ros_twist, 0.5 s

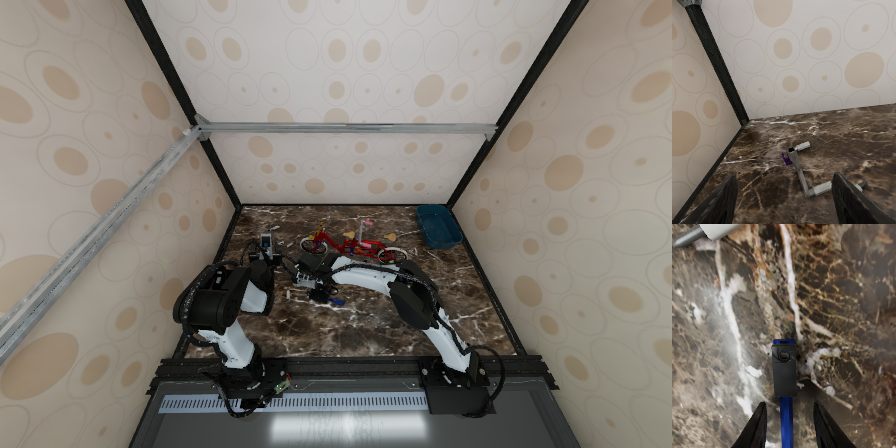R 245 116 20, 4 18 -98, 96 -27 -1, 35. L 399 321 147, 98 21 -3, 20 -95 -23, 66. Camera -55 63 793, 65 -1 -76, -1 -100 1

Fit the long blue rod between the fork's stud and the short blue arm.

right_twist: {linear: {x: 0.003, y: -0.001, z: -0.003}, angular: {x: 0.00, y: -0.01, z: 0.00}}
right_gripper: {position: 0.031}
left_twist: {linear: {x: 0.000, y: 0.000, z: 0.002}, angular: {x: -0.01, y: -0.01, z: 0.00}}
left_gripper: {position: 0.067}
